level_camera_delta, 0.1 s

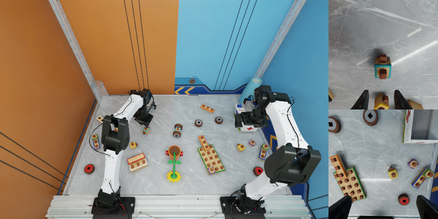R 412 664 456, 0 98 19, 100 0 1, 94. L -128 789 550, 0 100 -2, 84 -1 -54, 37. Camera 871, -1 76 65, 100 1 0

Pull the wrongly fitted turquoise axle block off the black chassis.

R500500500500500500500 L501514499500499500499
